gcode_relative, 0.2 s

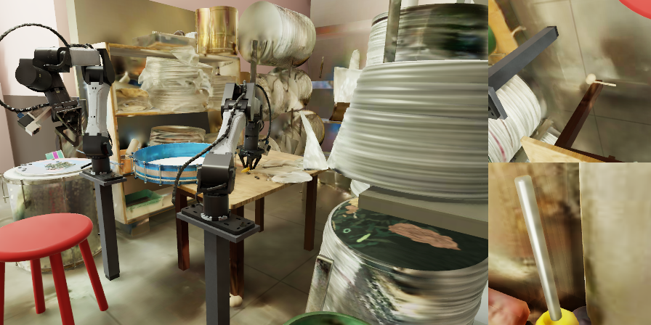R 444 -38 22, 4 13 -99, -3 -99 -13, 33. L -151 101 199, 11 -46 -88, 21 88 -43, 93. Camera -487 -828 325, 73 64 -22, 66 -75 0

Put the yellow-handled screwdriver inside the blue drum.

T1 G91 G1 X0.1 Y-0.7 Z0.0 A0.0 B0.0 C0.0 S33.9
T2 G91 G1 X0.0 Y0.0 Z0.0 A0.0 B0.0 C0.0 S92.9
